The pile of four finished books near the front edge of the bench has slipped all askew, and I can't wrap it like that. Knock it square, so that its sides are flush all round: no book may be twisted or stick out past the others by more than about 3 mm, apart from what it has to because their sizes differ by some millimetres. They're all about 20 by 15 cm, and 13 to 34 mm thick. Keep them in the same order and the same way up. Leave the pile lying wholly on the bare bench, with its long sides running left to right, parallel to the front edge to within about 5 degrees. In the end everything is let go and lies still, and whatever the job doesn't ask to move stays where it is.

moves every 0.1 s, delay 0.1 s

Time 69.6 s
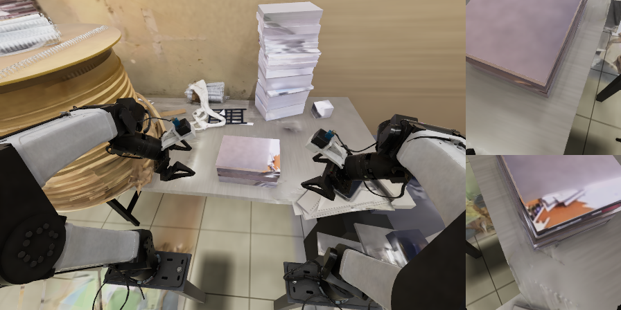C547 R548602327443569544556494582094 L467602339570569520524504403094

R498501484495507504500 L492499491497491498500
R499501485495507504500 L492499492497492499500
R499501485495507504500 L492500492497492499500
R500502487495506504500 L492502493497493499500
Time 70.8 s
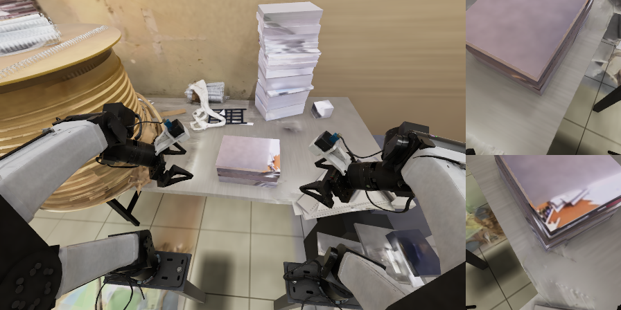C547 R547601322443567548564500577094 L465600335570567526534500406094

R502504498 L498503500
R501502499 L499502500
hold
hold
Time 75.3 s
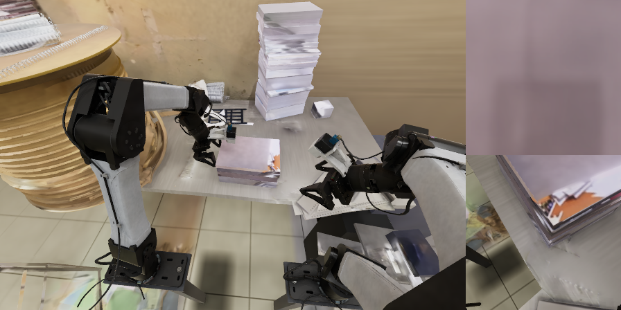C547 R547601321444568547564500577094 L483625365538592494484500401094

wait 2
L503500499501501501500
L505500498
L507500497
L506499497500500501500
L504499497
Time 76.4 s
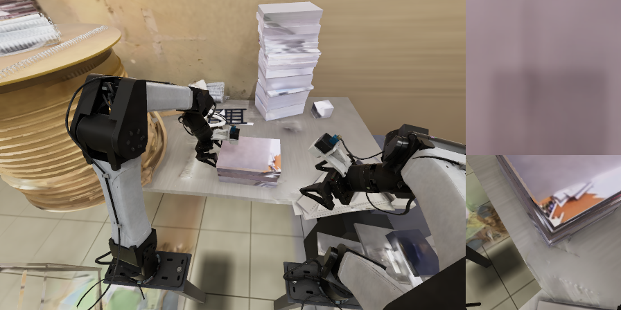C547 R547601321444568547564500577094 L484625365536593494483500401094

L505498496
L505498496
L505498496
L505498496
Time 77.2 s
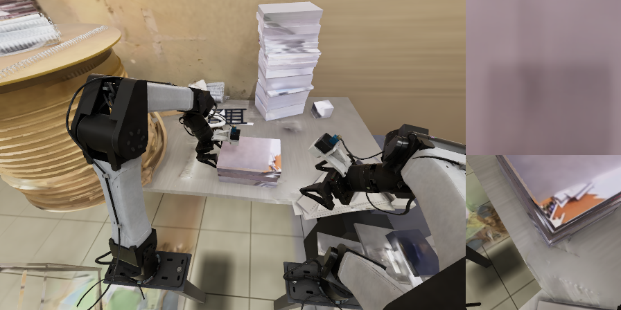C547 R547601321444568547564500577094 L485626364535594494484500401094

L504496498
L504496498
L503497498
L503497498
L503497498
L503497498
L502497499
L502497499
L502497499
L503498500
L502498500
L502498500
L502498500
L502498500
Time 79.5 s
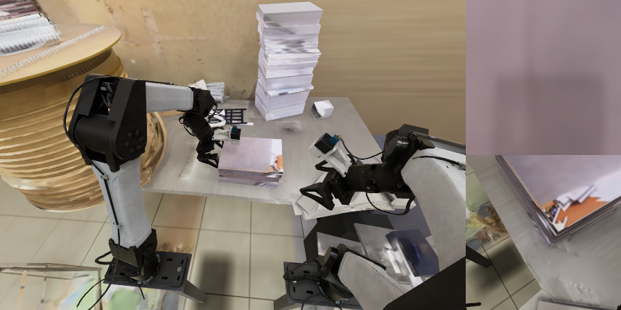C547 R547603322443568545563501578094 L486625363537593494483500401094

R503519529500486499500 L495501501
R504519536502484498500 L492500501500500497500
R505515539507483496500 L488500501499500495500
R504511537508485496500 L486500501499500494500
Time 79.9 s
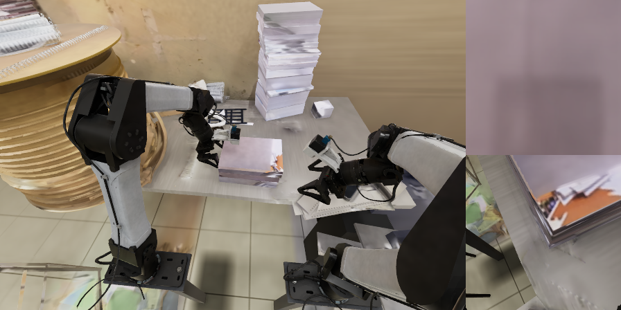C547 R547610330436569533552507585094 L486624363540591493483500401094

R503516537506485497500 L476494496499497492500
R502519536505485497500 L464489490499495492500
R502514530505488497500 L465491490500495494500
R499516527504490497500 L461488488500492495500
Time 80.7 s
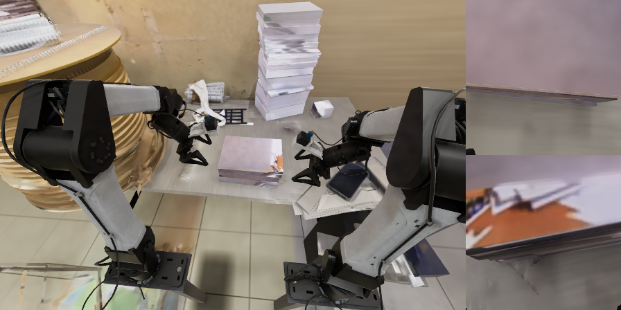C547 R546622347431569521531503595092 L474611357563578501497504400094

R492515520501495497500 L476494476497489498500
R492511515501497498500 L479494475497486498500
R493507509 L480496474496484497500
R494505507 L480501476495485499500
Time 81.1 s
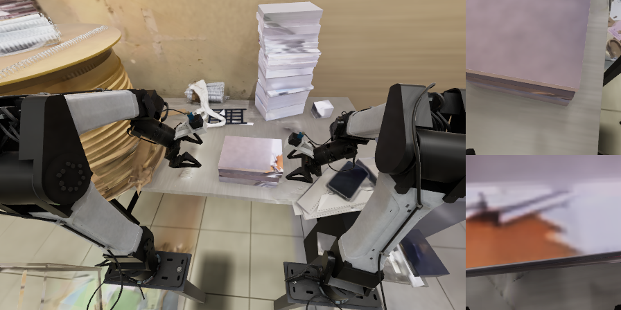C547 R543626351430569519526500597090 L471605347570571508508504400094

R494506505 L480499481497484500500
R495506503497501499500 L483502484496485501500
R495506501497502499500 L483506483495485501500
R496507500497501499500 L483505487496486502500
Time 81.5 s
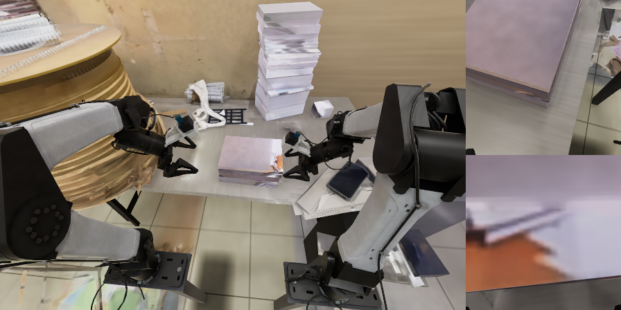C547 R541626353431569519525498597090 L469600340573566517519503402094

R497507499497501499500 L484508492496488503500
R497506499497501499500 L484510494496489504500
R497506499496501499500 L485512495496490505500
R496506499496501499500 L484512495496490505500
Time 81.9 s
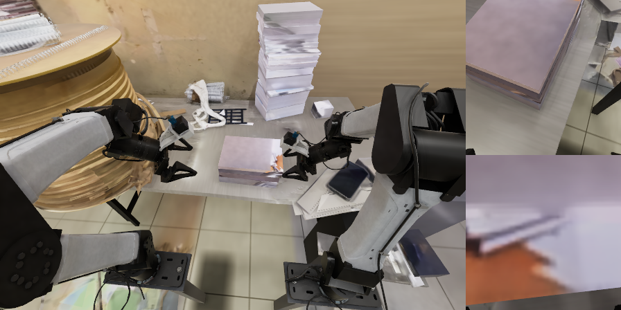C547 R540626353431569520525498597090 L469598337574564522526502403094

R496505499497501499500 L484512496496490505500
R497505499497501499500 L484513498496491505500
R497506499497501499500 L485515500496493506500
R496505499497501499500 L485516502496494507500
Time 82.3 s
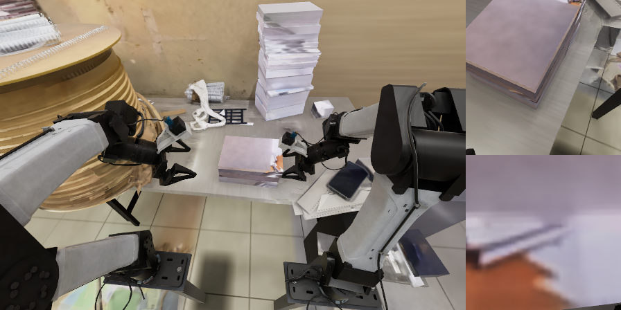C547 R539626353430569519525498597090 L469596335574562525529502404094

R496505499497501499500 L485517503495494507500
R496505499497501499500 L485517503496494507500
R498505499497502499500 L485517503496495507500
R498504499497501499500 L486516503497495507500
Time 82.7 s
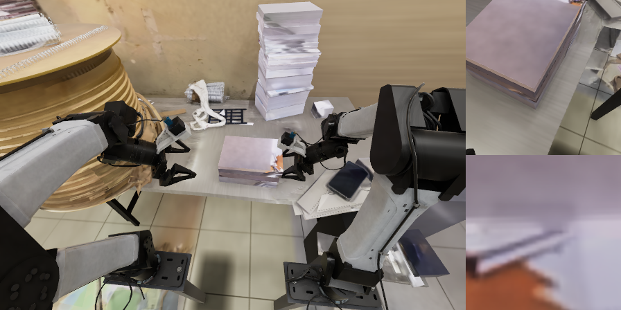C547 R538627353431569519526499597090 L468597335574563525531501405094

R498504498497501499500 L489513503498497507500
R497503499 L492510502498498506500
R498503499 L494506502499499504500
R498502499 L496503502
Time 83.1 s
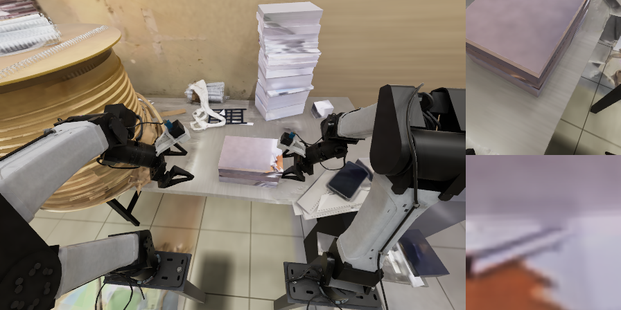C547 R539627353432571519526500596090 L466600335570567525534500406094

R498501499 L498500502
R497501499
R498500499 L501498501
R498500499 L501498501
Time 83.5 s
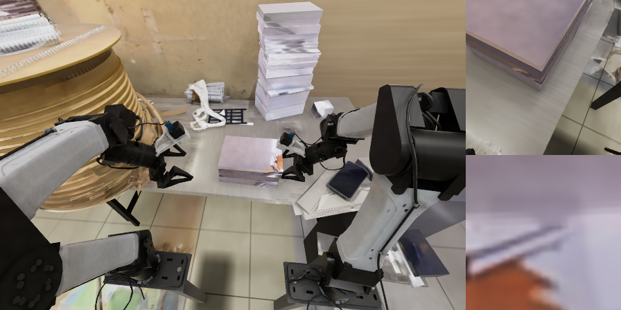C547 R539628353432571519527500596090 L465601335569568525534500406094

R498500499 L501498501
R498500499 L501498500
R498500499 L501498500
R498500499 L501498500
R498500499 L501498500
R498500499 L501498500
R497500500 L501498500
R497500500 L501498500
R497500500 L501498500
L501498500
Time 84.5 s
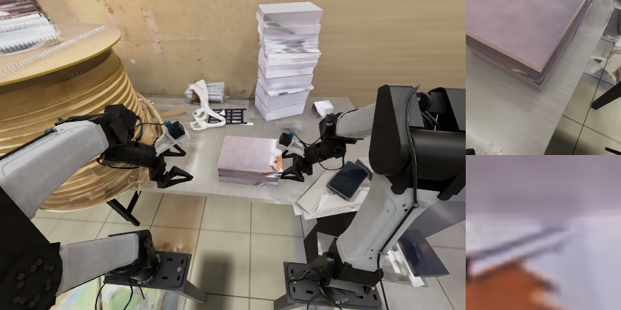C547 R538628353432571518526500597090 L465601335569568525534500406094

R498500500 L501498500
R498500501 L500498501
R498500501 L500498501
R498500501
R498500501
R498500501
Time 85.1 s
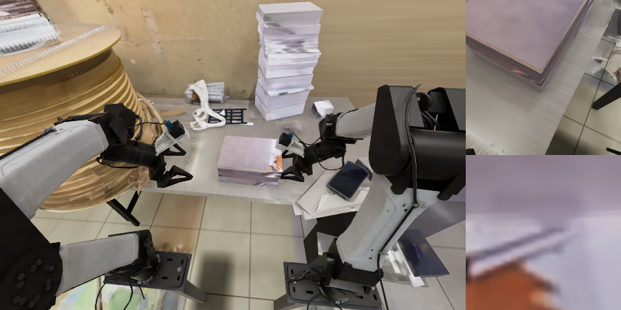C547 R538628353432571518526501596090 L465601336569568526534501406094

R498500501
R498500501
R498500501
R498499501
R498499501
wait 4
R506498499
R513497497
R515492496
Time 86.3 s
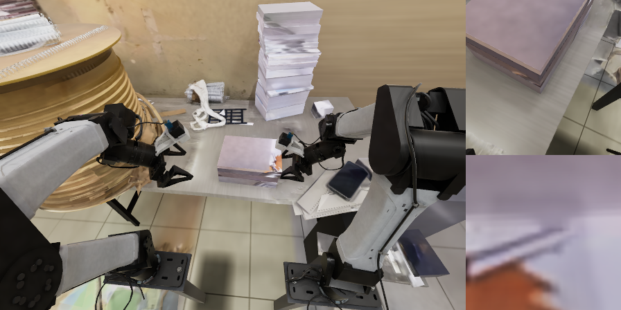C547 R538628353432571518526501596090 L465600336569567526534501406094

R517487494
R516475495
R516464498503500498500
R512464501505500497500
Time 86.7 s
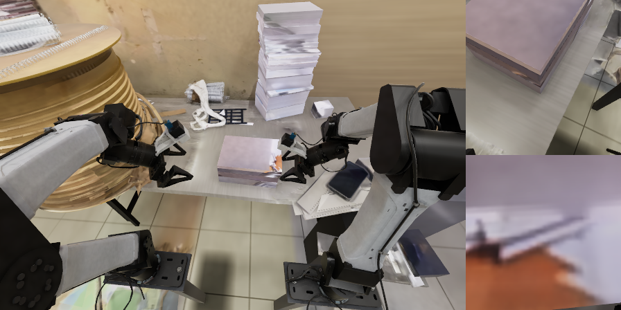C547 R538626350430570514526507596090 L465600336569567526534501406094

R508469501506500497500
R505479500505500497500
R503487501504501498500
R504489503504501498500
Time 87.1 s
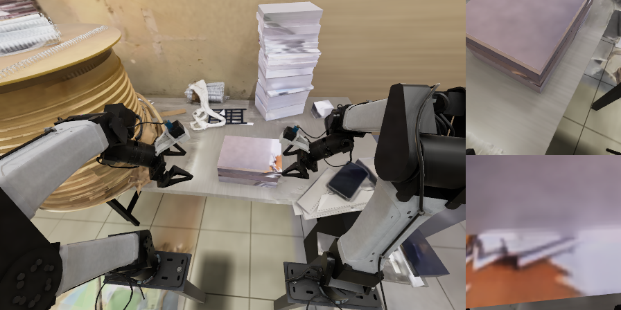C547 R538620350430570515525505597090 L465600336569567526534500406094

R503489503504501498500
R502489504504501497500
R501489504504502497500
R501490505505502497500
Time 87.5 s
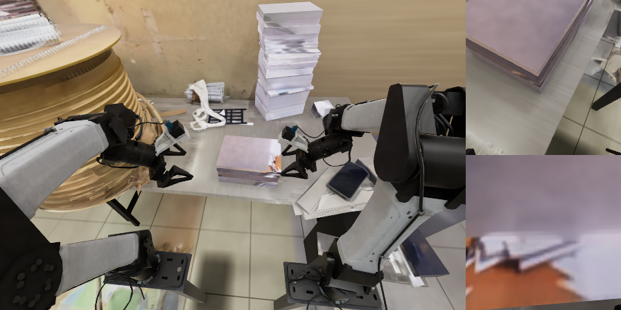C547 R537620349430570514525505597090 L465600336569567526534500406094

R504490505505502498500
R506491505505502498500
R508491505505502498500
R507491505505502497500
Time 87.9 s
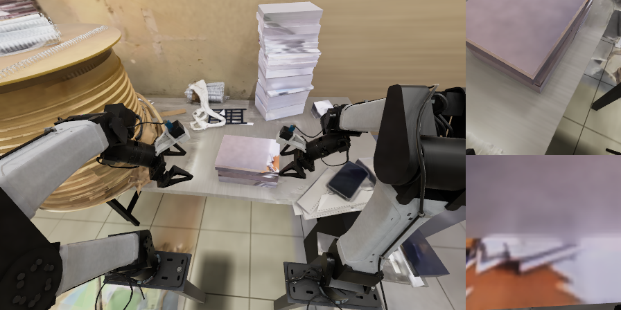C547 R536620349430570514525505597090 L465600336569567526534500406094

R507491505505502497500
R508491505505501497500
R507492505505501498500
R507495504503501498500
R506498503
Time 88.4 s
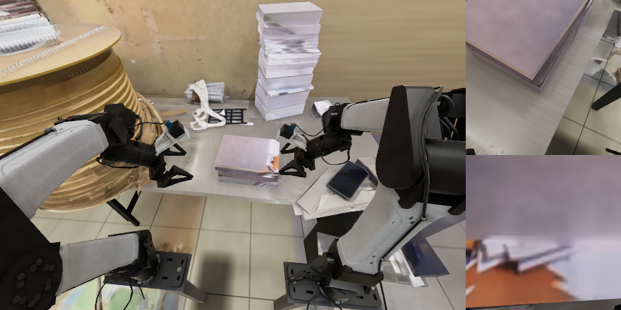C547 R536618350430570517525502597090 L465600336569567526534500406094

R504500502
R504500502
R504500502
R503500502
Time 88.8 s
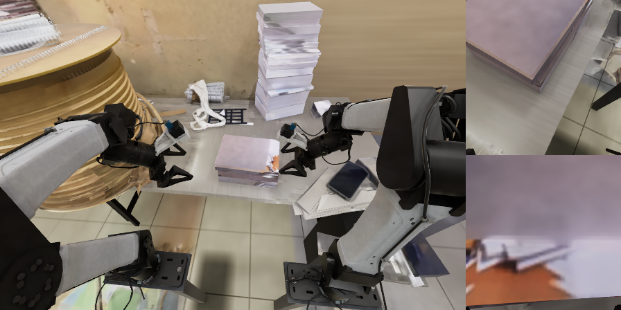C547 R537617350431570518526502597090 L465600336569567526534500406094

R502500501
hold
R500502499
R500501498
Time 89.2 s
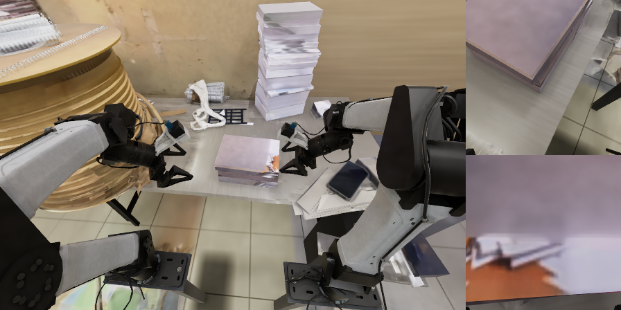C547 R537617351431570518526501597090 L465600336569567526534500406094

hold
hold
hold
hold
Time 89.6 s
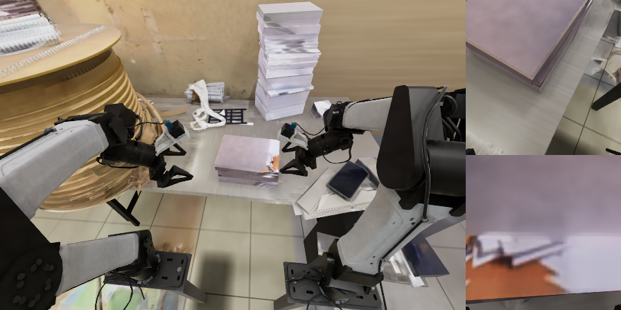C547 R537617351432571518526501597090 L465600336569567526534500406094

hold
R505501499 L502506513499506504500
R511501499 L503513526498512508500
R511500499 L502512525498511508500
R512501499 L502518526499512511500
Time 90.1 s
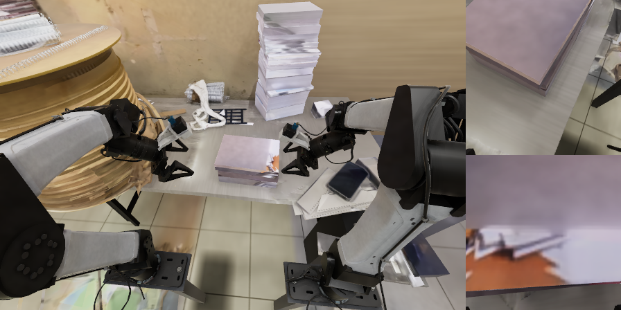C547 R540617351432571519527500596090 L466603342569570517527497404094

R512502497 L503519526500514513500
R510504497 L503514524501512512500
R512504496 L503520526500513513500
R513505494 L503522526500513514500
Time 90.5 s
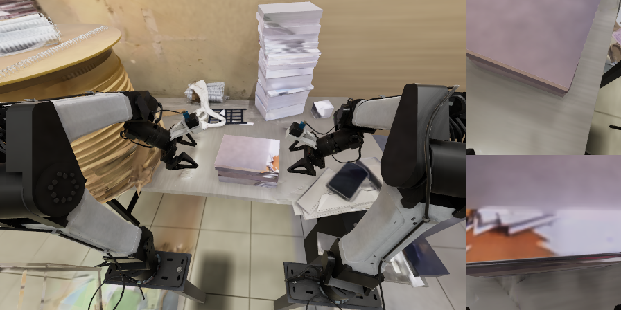C547 R544616350432571520527498596090 L468606351565576509515500401094

R515497483498503501500 L507524532500515514500
R516490472498507502500 L510527532500514513500
R511488469498507502500 L507523522500511511500
R504483464498510503500 L508520516500509511500
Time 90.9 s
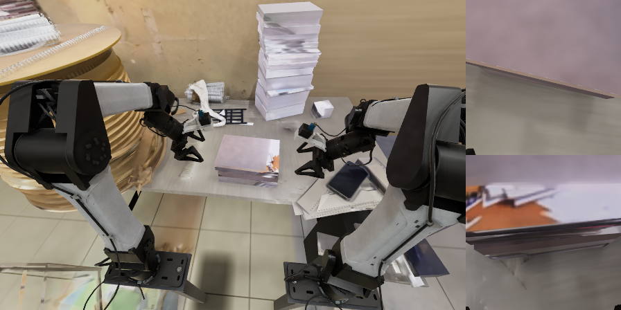C547 R550613345434571524533498594090 L473613362558582501501501400094

R499483462498512503500 L509518515500508510500
R496486463497512504500 L509517513499507509500
R495484463497515505500 L508516506498505508500
R493485465497517506500 L505514498498502508500
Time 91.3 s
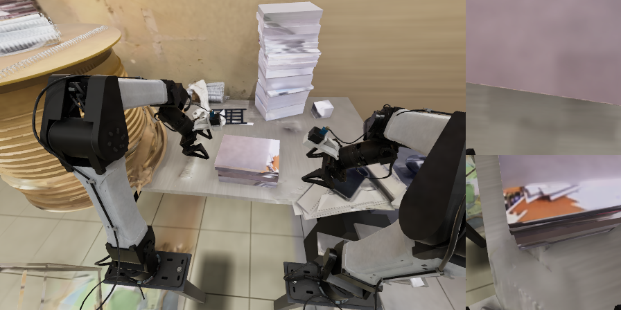C547 R551607335438571534543494590090 L477616368553585499493503400094

R492490469496516507500 L504510495498501507500
R490490473496516507500 L504509494499500506500
R490492478495515508500 L503508495499499505500
R490495479495514508500 L502508495498499505500
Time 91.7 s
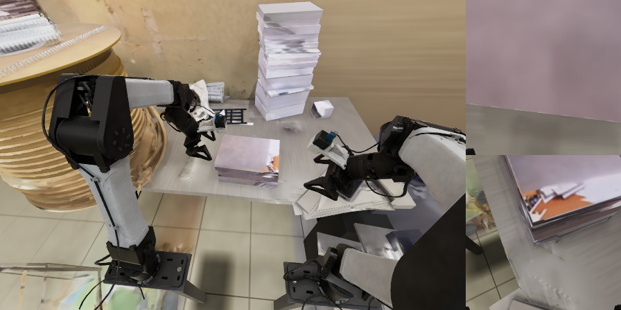C547 R549602326444570543556493583090 L479617367550586497491502400094

R492496484496512507500 L501508494498499505500
R494500490496508507500 L502508493499499505500
R495503495496505507500 L503508492499499504500
R496505498496503506500 L504508492499498504500
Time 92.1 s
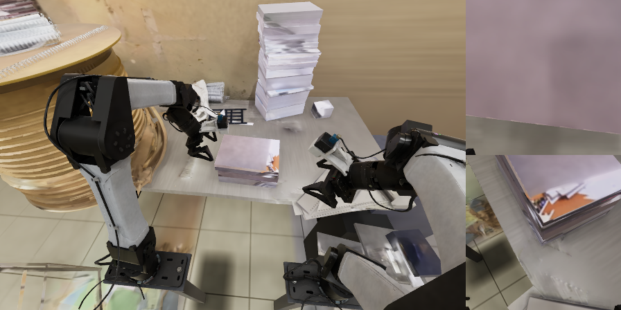C547 R548600322446569548563495578090 L480618366549587497491501400094

R496504499496502506500 L504506492499498503500
R496504500497501505500 L504503493500498503500
R496504500497501505500 L504502493500499503500
R496503500498501504500 L503501492501499503500
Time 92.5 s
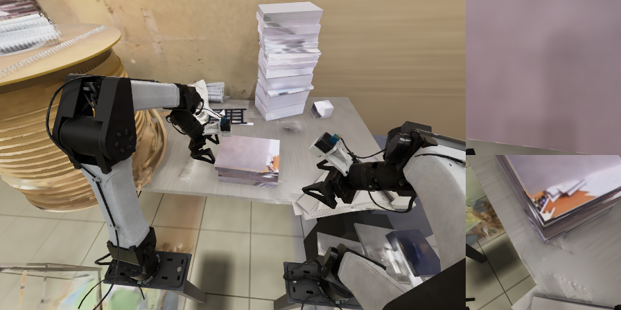C547 R548601322445570547564498577090 L482620364548588495491500400094

R497501500500501503500 L503500492
L504500491
R500498502 L504500490
R500498502 L504500490
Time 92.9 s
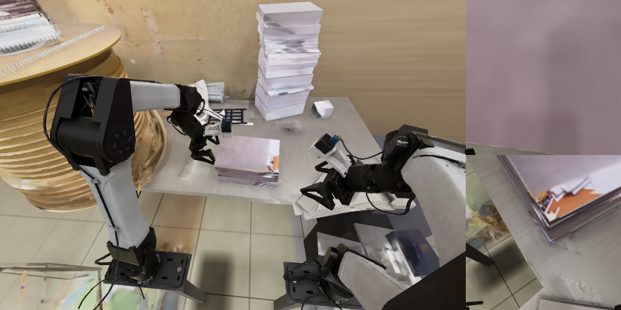C547 R547602321444568546564501576090 L482620364547588497492501400094

R501499501 L504500490
L504500491
L504500491
L504500491
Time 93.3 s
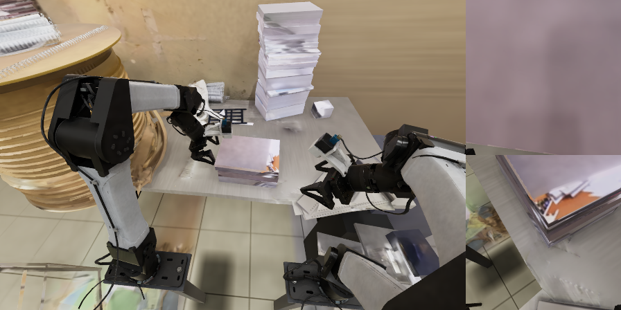C547 R547602322444568547564501576090 L482620364547588498492502400094

L505500491
L505499493
L503499496
L502499498
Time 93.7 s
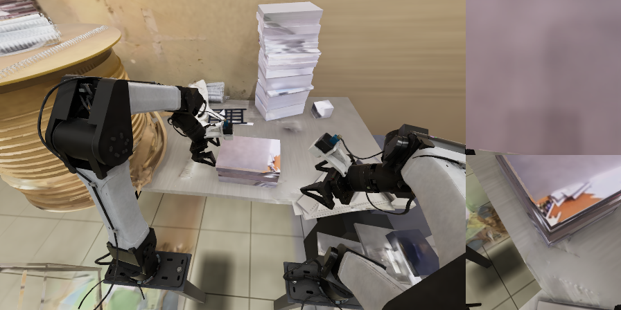C547 R547601322444568547564501576090 L483620362546589497492501400094

hold
hold
hold
hold
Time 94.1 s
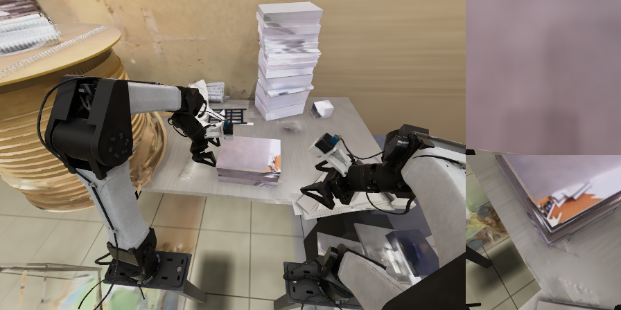C547 R547601322444568547564500577090 L483620362546589497492501400094

L497500501
L494500502
L489500502500500498500
L485500504
L481499504500500497500
L476499505500500497500
L472497502500500496500
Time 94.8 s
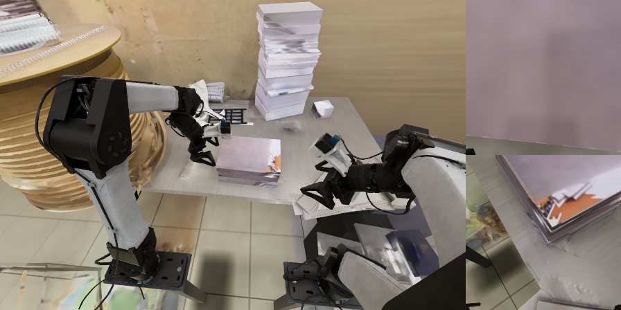C547 R547601322444568547564500577090 L480619362549587497493501400094

L471494499500500495500
L469484485501495492500
L467475471501490489500
L473468461501487487500
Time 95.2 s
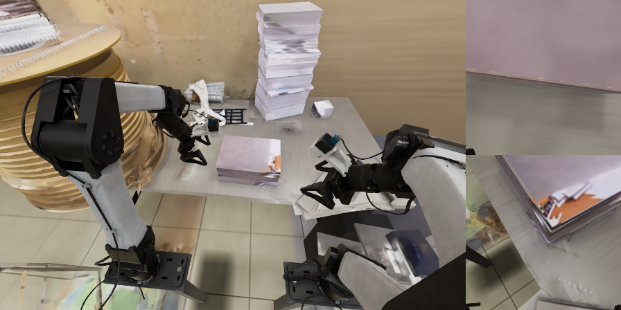C547 R547601322444568547564500577090 L471616358555583499499500400094

L481465462503485486500
L490473465502485487500
L494481470500485489500
L495486478499486491500
